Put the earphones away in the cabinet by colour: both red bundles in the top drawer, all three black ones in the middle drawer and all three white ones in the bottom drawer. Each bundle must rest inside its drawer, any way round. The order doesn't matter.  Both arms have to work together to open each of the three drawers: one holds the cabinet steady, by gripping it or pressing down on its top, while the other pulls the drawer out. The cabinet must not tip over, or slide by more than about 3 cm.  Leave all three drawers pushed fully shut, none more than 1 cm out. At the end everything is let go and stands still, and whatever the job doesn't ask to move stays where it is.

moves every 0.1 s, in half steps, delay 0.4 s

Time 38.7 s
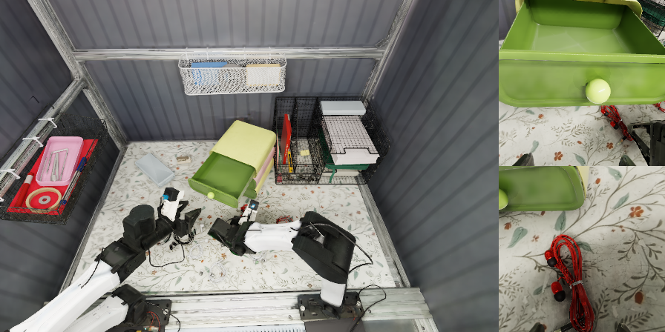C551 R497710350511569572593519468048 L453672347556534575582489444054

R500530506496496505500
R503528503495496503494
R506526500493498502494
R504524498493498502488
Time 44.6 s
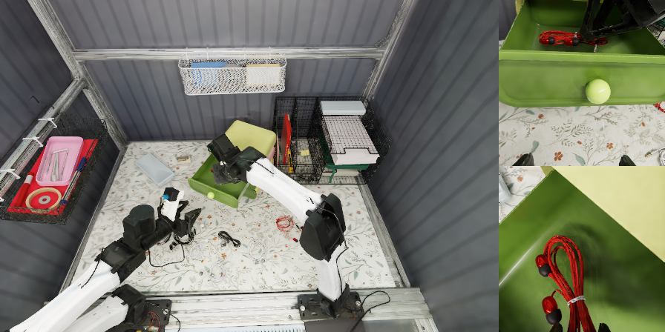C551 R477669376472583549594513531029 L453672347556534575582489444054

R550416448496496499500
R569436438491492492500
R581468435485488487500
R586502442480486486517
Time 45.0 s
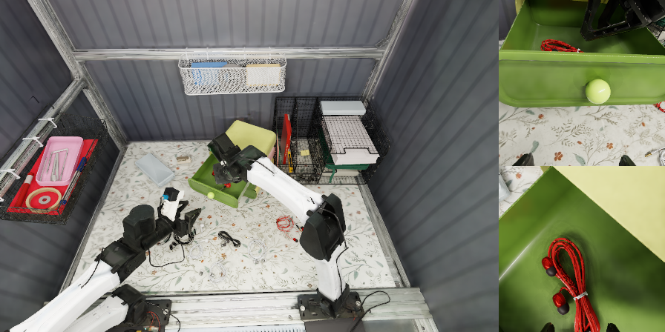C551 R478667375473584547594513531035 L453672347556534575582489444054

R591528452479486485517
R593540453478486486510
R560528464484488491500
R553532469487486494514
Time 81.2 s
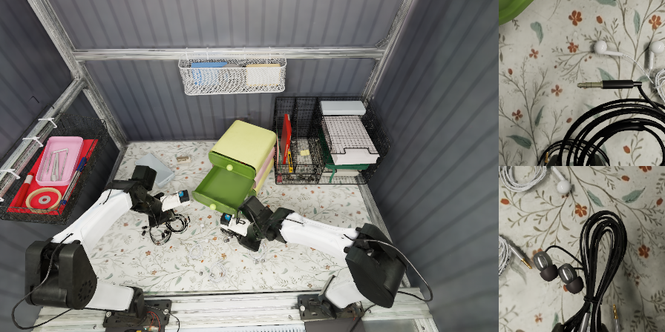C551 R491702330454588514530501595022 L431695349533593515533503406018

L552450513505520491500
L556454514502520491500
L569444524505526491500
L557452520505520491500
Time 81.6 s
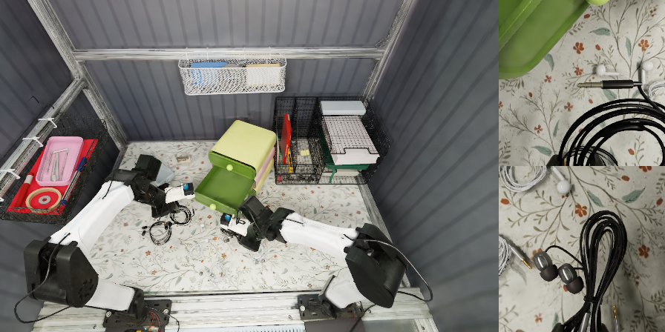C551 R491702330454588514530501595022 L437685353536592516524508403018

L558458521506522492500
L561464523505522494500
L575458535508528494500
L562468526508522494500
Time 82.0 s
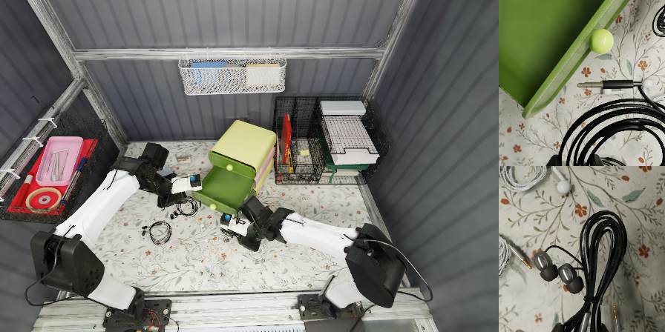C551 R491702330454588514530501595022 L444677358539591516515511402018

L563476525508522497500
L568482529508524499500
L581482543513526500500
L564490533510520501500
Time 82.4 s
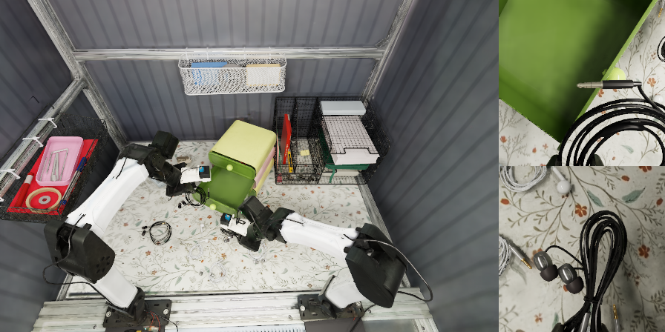C551 R491702330454588514530501595022 L453671364541590516505515401018

L559504529512520505500
L561512531513520509500
L576516541519524511500
L562516532515520507500
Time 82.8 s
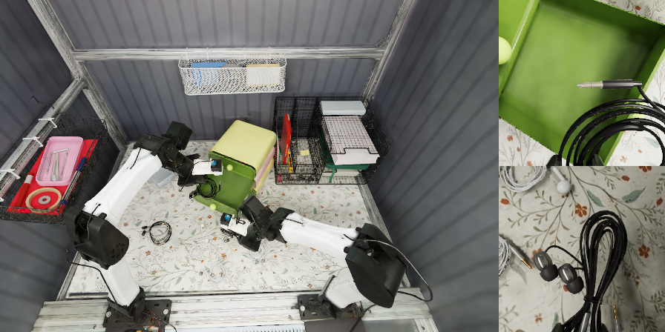C551 R491702330454588514530501595022 L463669371543589516494521402018

L545536525513514506500
L530554520512510502500
L530566520512508502500
L527550515510506501500
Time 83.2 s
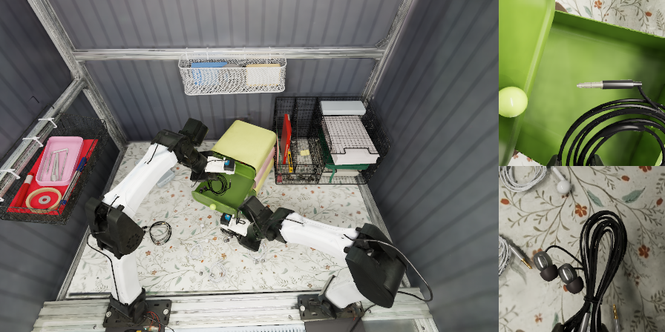C551 R491702330454588514530501595022 L472671375541590516483525405018

L530538517511506496500
L528536516510504495500
L525544511507504495500
L523540509505502497500
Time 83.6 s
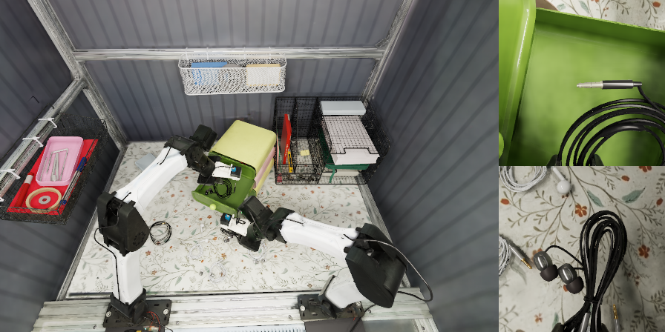C551 R491702330454588514530501595022 L475680377539591516478526406018

L522526508505502497500
L523522507505502497500
L520522504
L520528501
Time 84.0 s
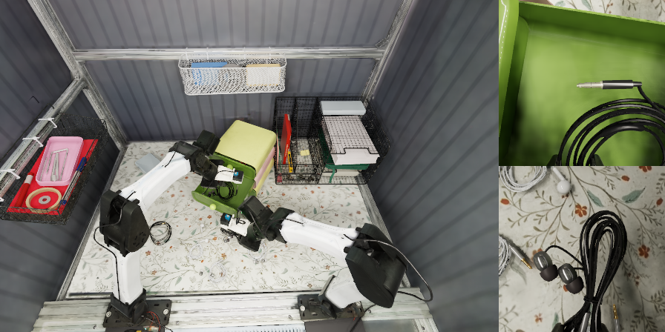C551 R491702330454588514530501595022 L476686379539590518477528407018

L520528501
L520530501
L518530500
L516524500
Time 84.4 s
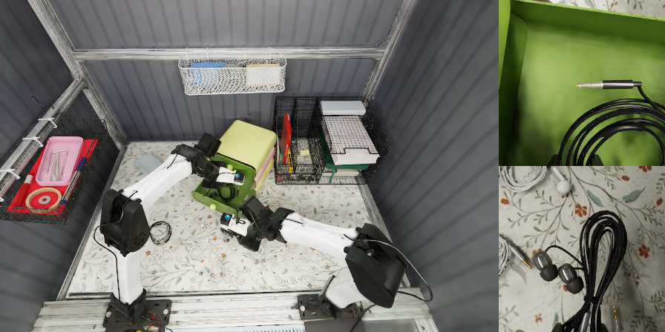C551 R491702330454588514530501595022 L477688380540590519477530407018

L516516500
L514512499501502498516
L515510497501502498516
L514510496500502500511
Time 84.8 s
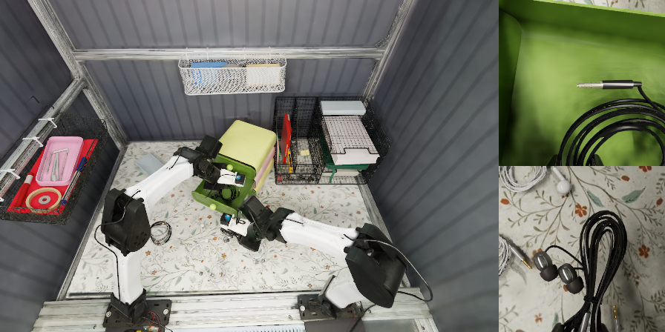C551 R491702330454588514530501595022 L478691380540590519477530407018

L514510496
L511510496
L507508498
L502506501
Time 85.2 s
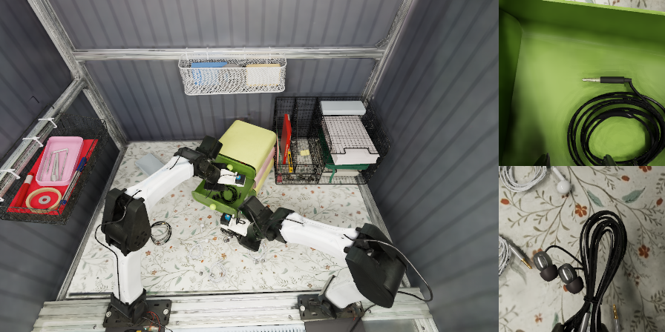C551 R491702330454588514530501595022 L478691380540589520477531408032

hold
hold
hold
hold
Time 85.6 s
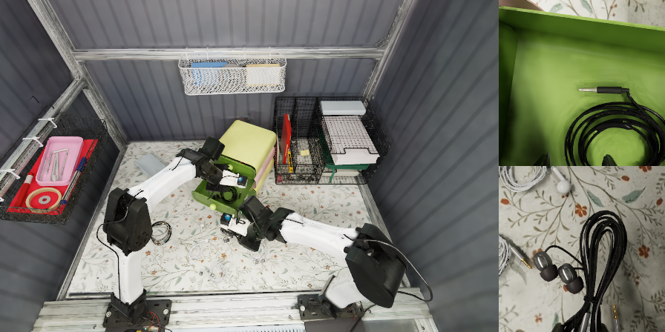C551 R491702330454588514530501595022 L480692380540589519476531408033

L493474499
L489450501
L484420497
L481400497
L479414490
L451438477492498503500
L424458469486494507500
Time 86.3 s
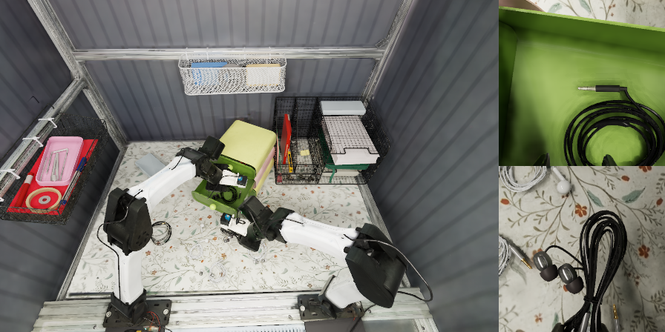C551 R491702330454588514530501595022 L480690380540590519476530408033

L404462465485492508500
L425454471493494505500
R497472492499504502500 L426448466499498502500
R493444484499508502500 L423452461499498502500
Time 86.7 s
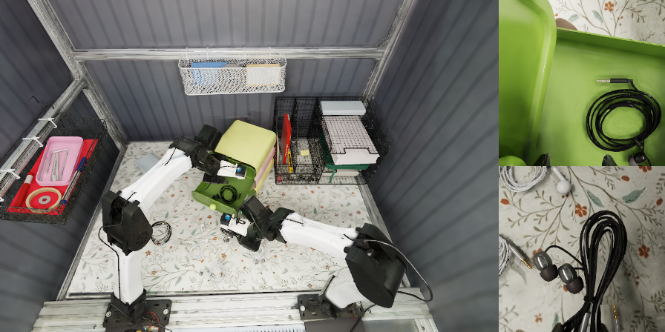C551 R491702330454588514530501595022 L478679380540590519477530408033

R492418475497510500500 L409462456496498502500
R498430475497510500500 L424466466
R503434484494510498500 L426474463496500502506
R508442494492512494500 L429480457496500502506
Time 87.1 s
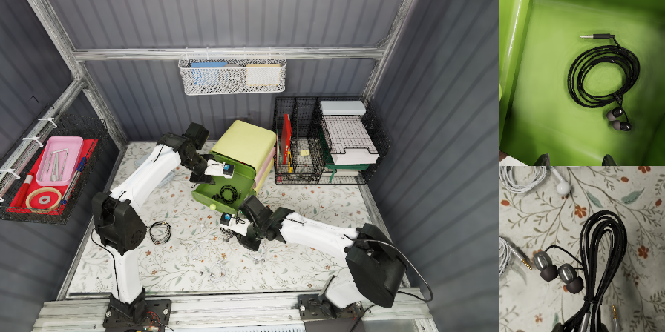C551 R491700330453587514531501595022 L466678378535592515481523405033

R503430500492512494500 L418486451493500502500
R504450498492510494500 L434480460
R507470516491510489500 L437488462497500500500
R510486535489512485500 L438502458494500500500
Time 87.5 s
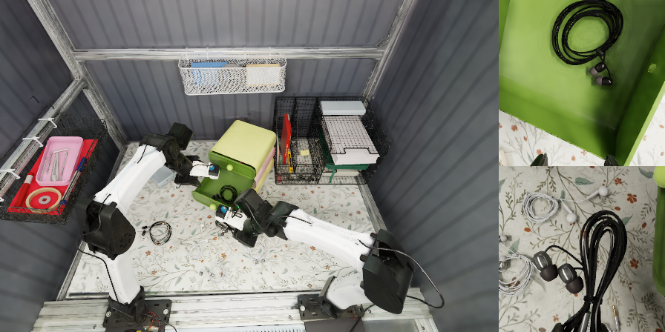C551 R487687329450585516534503594022 L454677375532594514484519403037

R506478555488512487500 L430514453493500502500
R508482543491510489500 L443502465
R508492543491506489500 L448506469499500502506
R507506548490504487500 L452514470500500503506
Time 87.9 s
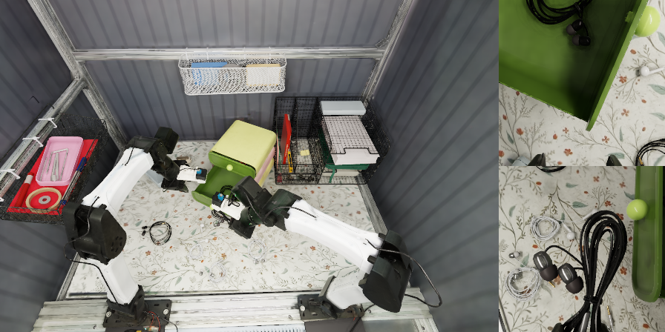C551 R485675332449584517538504592022 L443680370529595510487514402038

R504512566490506487500 L443530465499498504500
R506514552492504488500 L451520474
R505522546493504486500 L450520478502498504500
R503528549495504485500 L450522481503500505500
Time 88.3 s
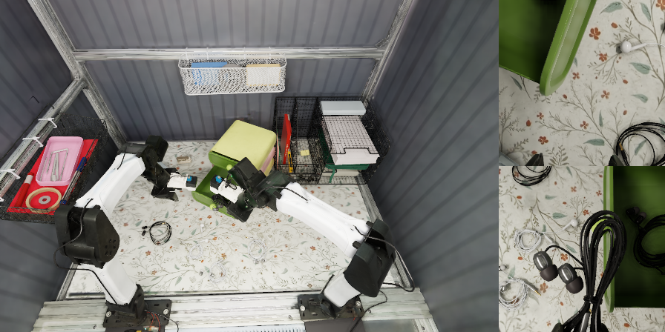C551 R484671343452586519545505589022 L434686365527596505489508401042

R500532565493506484500 L441536473501498508500
R506532552495506485500 L453524478502498507500
R503546542496508480500 L447518482502498507500
R500556531497510479500 L442516482505498507500
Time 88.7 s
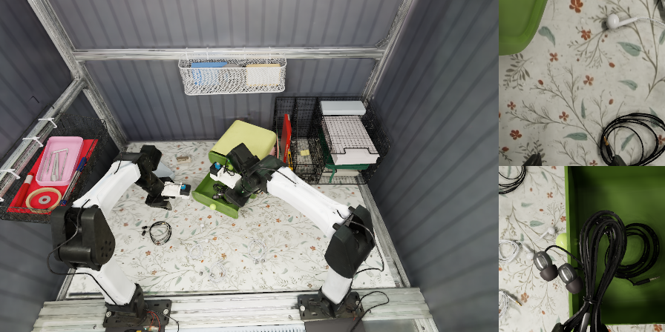C551 R483671354457588519549505587022 L426694361524597501492503400044

R490566539498514477500 L428526473501498508500
R497558529497514482500 L444516476502500507500
R492564522499510486500 L466498487503504505500
R483566517499506492500 L487484497506506502500
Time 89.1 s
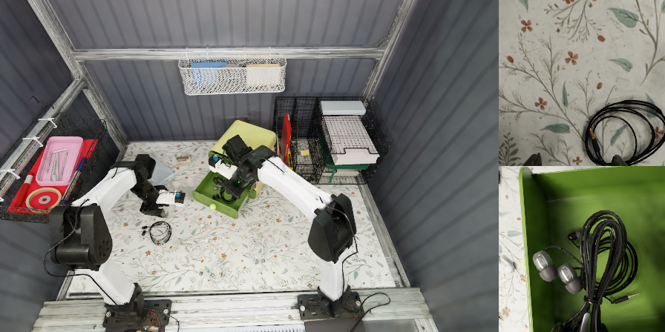C551 R481676364461590519552505585022 L419702357521598498496499400044

R474566518502502494500 L493480496504504501500
R474574515500502494500 L494480495
R482556506500500494500 L495480493
R490538497 L495480493
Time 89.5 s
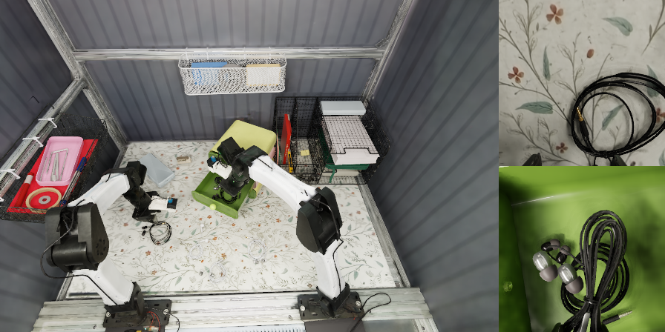C551 R480684370468593520557502582022 L411707354518598497498497400044

R497524492500500494516 L495480493
R499520489498500493516 L495484493
R514496480498500493511 L498490493
R526470472497500492500 L500496497
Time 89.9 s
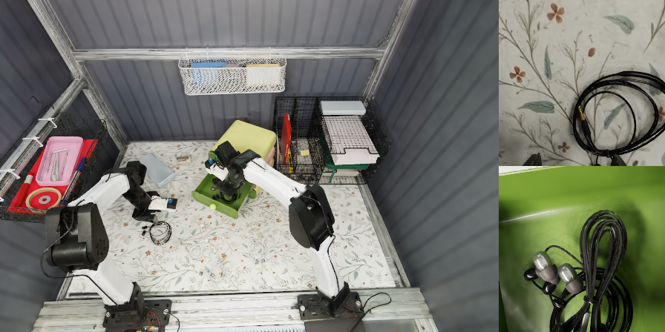C551 R477691373468593521558502582022 L411707355518598497497498400044

R538444464497500492500
R545416460500500494500
R547394464 L499498504
R550384475510506503500 L499500504
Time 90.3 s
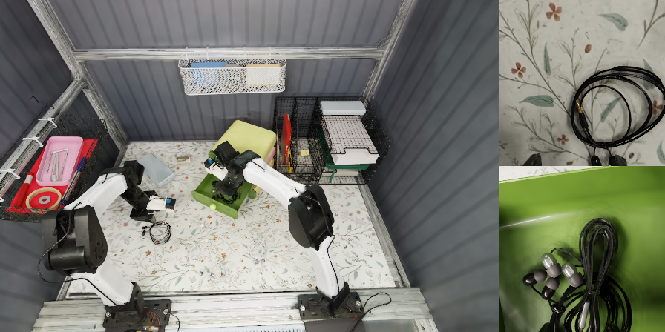C551 R476691374468592521558501582037 L410705354518598498496499400044

R554390483513512506500 L500500503
R556410490513516506500
R561420502513520506500
R565428510512522508500
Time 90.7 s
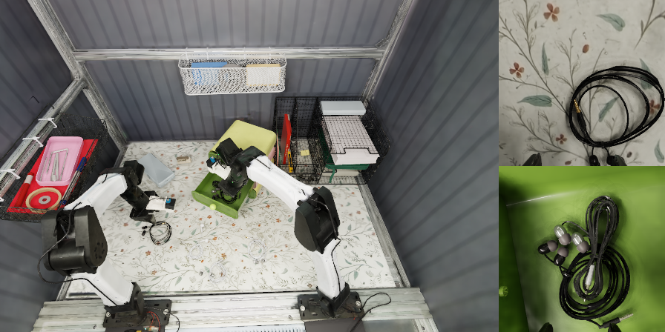C551 R480682369469593520558501582037 L410705353518598498496498400044

R562438513510520506500
R569444524511522509500
R572448530512522513500
R568452531511520515500
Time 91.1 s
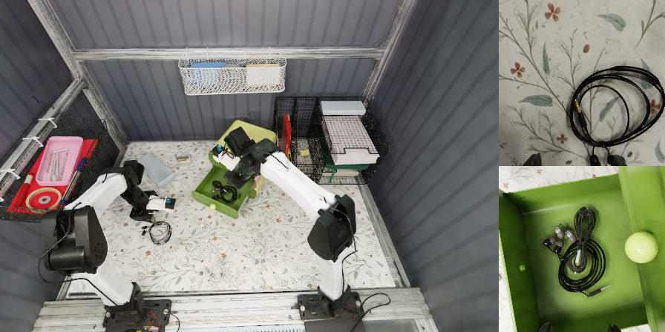C551 R486667369465589529562499578037 L410705354518598498496498400044

R566462540513518519500
R556472545513514522500
R552482544510512522500
R531482532509508518500
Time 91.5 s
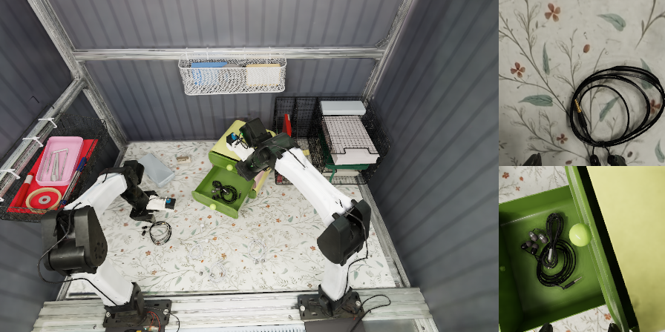C551 R496660374464585538571498571037 L410705354518598498496498400044

R522476524511504518500
R517476517510502516500
R520476517510502516500
R524474518510504513500
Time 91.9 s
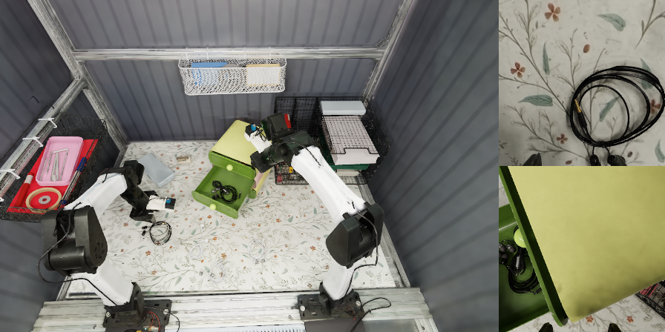C551 R507658382463581545578501563037 L410705354518598498496498400044

R518476513508502512500
R512476508508502512500
R512478505508502509500
R513480503508502509500
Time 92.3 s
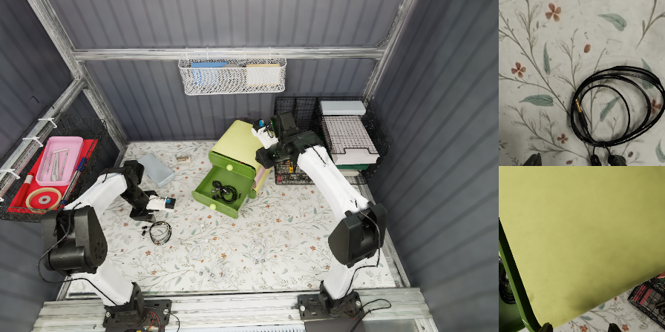C551 R510657387459577548580504560037 L410705354518598498496499400044

R515480505508502509500
R513480503506502508500
R508480499505502507500
R504480495505500507500
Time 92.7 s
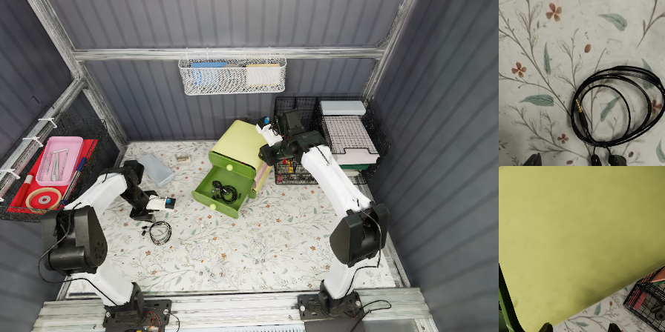C551 R512657389457575551580506559037 L410705354518598498496499400044

R502482494503500505500
R502482494505500504500
R502482494
R502484494
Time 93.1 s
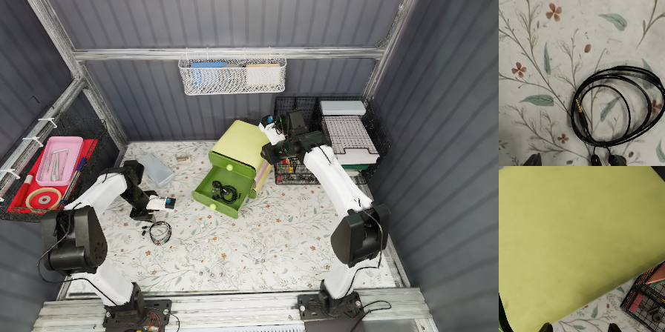C551 R514656390457574552581507558037 L410705354518598498496499400044

R503490497
hold
R502504501
R500506500
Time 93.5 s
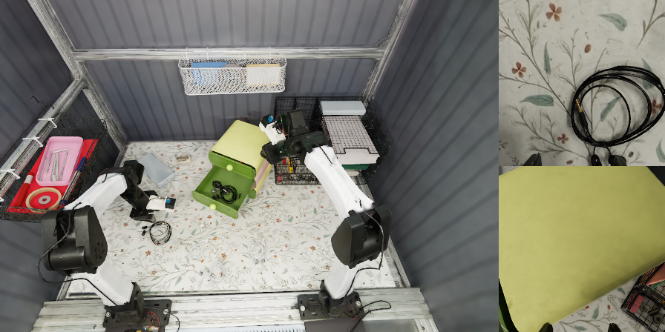C551 R514655390456573553581507558037 L410705354518598498496499400044

R500504500
R499504502
hold
hold
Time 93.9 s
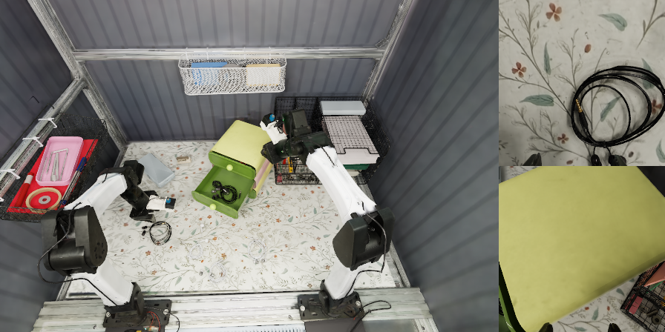C551 R514653390455571554581507558037 L410705354518598498496499400044

L503530500
L506560500
L508582497
L509586492
L508576499
L507556504
L507542501
L508536497
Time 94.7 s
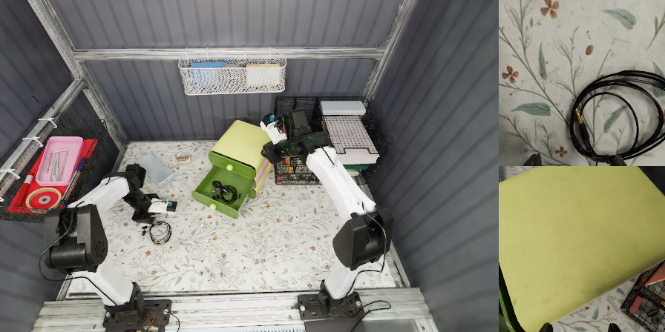C551 R514654390455572554581507558037 L410711354518598498496499400044

L508534491
L508532488496500499494
L507530485496500499494
L507526485494500500488
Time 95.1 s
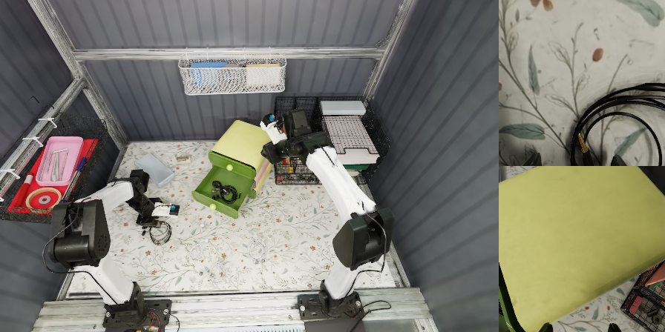C551 R514654390455572554581507558037 L410718355517598500497501400044

L507524485493502499488
L507524485494502500488
L508524488496502499488
L503482490496502499488
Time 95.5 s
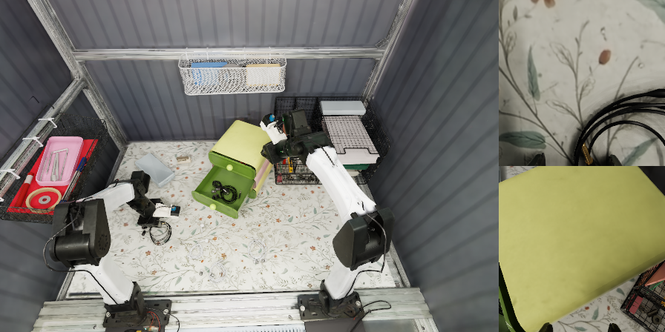C551 R514654390455572554581507558037 L410720355517598501497502400036

L499440492496502499489
L495400493497500500490
L494370492498500499491
L497404482497502500494
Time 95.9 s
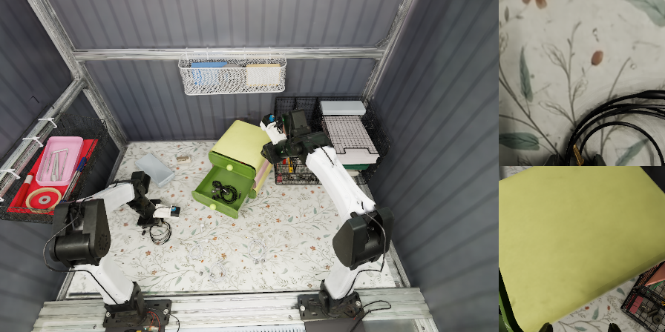C551 R514654390455572553581507558037 L411720354517598500497500400019

L499450470490502499494
L500492463486502498504
L500502469487502500500
L498502480493502499500
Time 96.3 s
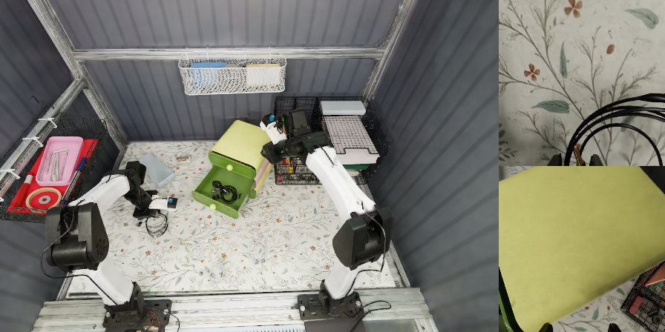C551 R514654390455572553581507558037 L410706358517598504497504400017

L499502486
L499502489
L499502492
L500502494
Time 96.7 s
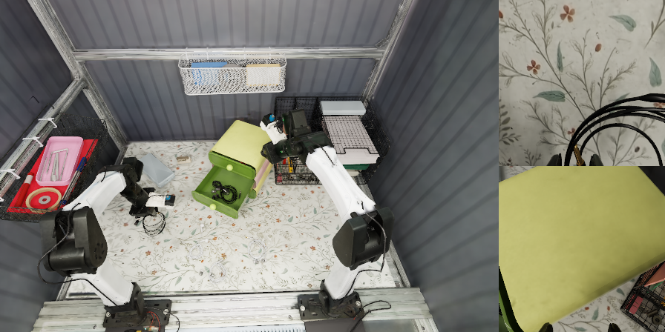C551 R514654390455572553581507558037 L410702356517598501497501400017

L500502494
L501502496
L501502496
hold
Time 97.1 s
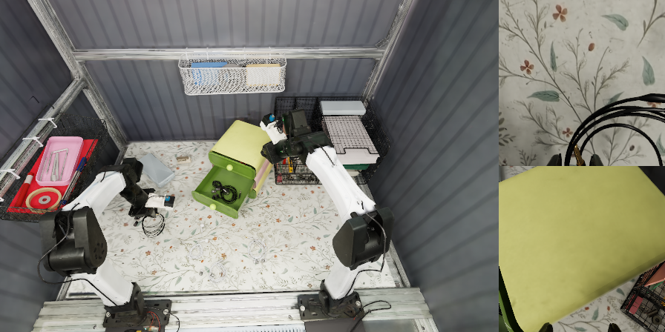C551 R514654390455572553581507558037 L410702355517598499496500400017

hold
hold
hold
L519474508504498498500
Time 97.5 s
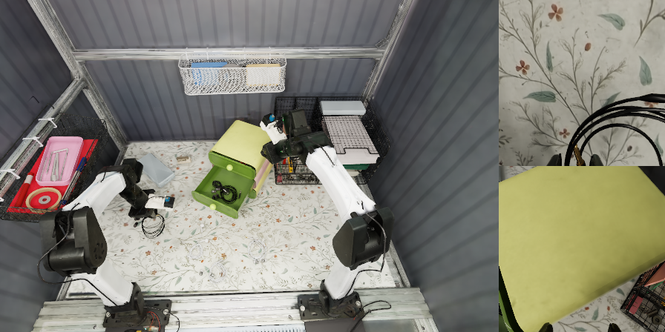C551 R514654390455572553581507558037 L410703354518598498496499400017

L538452514507498495500
L554432520509496492500
L569422527511494491500
L574424527509492489500
L577428524508492488500
L555450515503492490500
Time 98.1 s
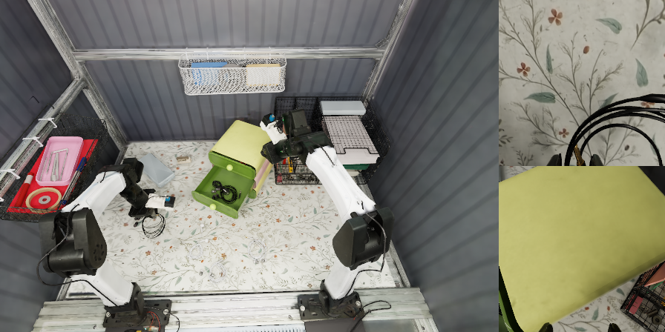C551 R514654390455572553581507558037 L412700354518598499496500400017

L557452517503492490500
L563450519503490490500
L578440529506492490500
L563456525503492490500
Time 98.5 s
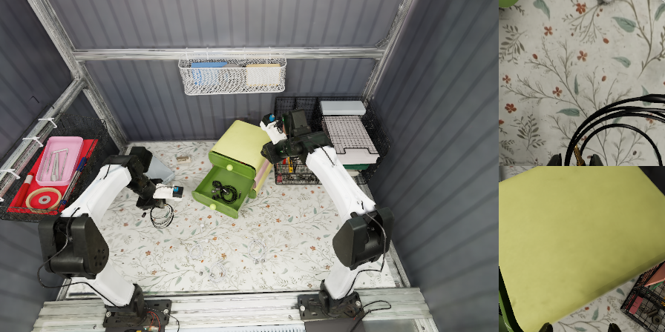C551 R514654390455572553581507558037 L422689358520598505495506400017

L560466525501492490500
L563474528498490490500
L578466538502492488500
L563474530502492491500
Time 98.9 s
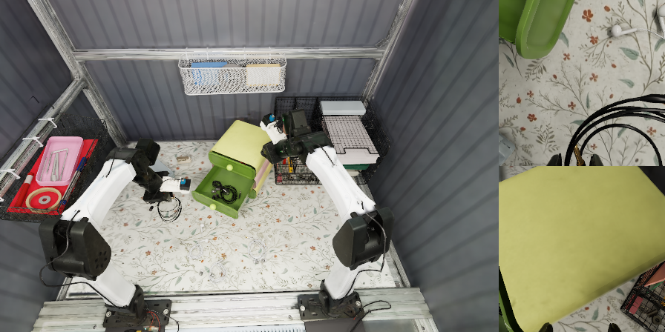C551 R514654390455572554581507558037 L430680361523597510497511401017

L565476532503492490500
L568476534503490490500
L585470546506492490500
L592474552510490488500
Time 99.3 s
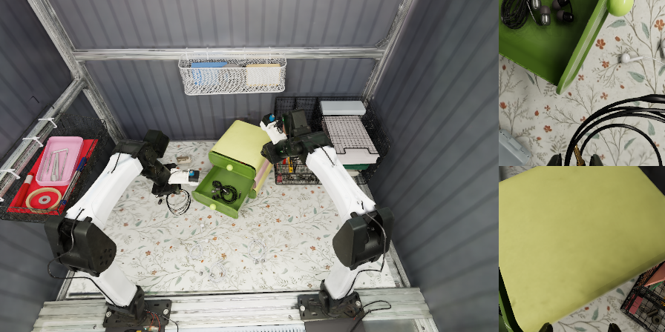C551 R514654390455572554581507558037 L439674364526596513499514401017

L591480554512488489500
L591488557515486489500
L592498565520486488500
L595508570524484487500
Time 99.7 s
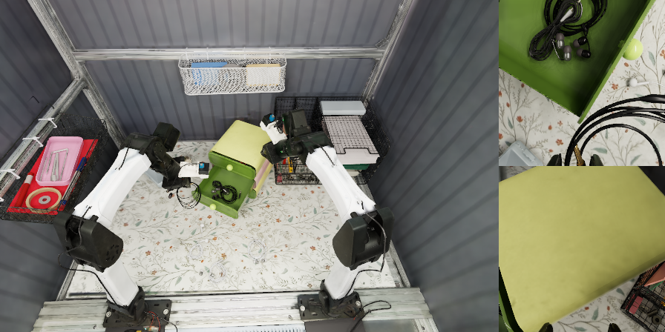C551 R514654390455572553581507558037 L448669368529594517501517401017

L592516573526484485500
L576546568523484488500
L557574559519486490500
L540580552515488492500
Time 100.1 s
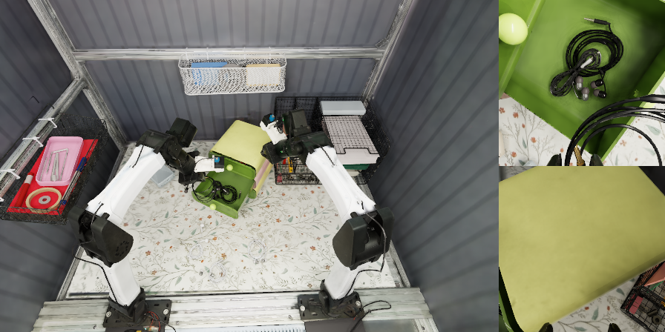C551 R514654390455572553581507558037 L461667372532592523504522403017

L534568550516490490500
L535554551519494490500
L526558543515496492500
L519562537511496496500
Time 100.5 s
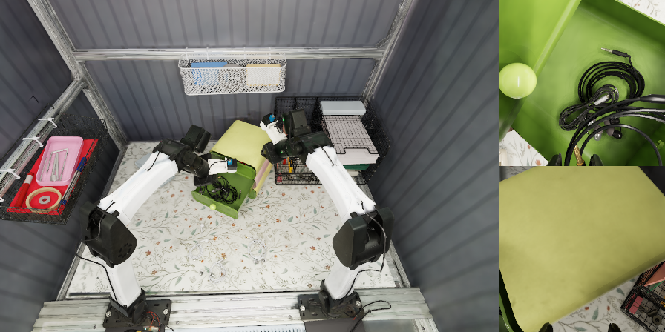C551 R514654390455572553581507558037 L469675376533590529509527404017

L520536535511496496500
L520518535511496496500
L518508531510496495517
L516508527507496495517
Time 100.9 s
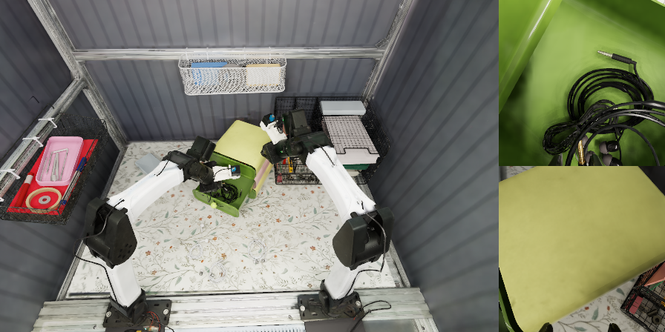C551 R514654390455572553581507558037 L472685378535588532511530405016

L513490524505496497511
L512472523504496498500
L509442518
L505418512
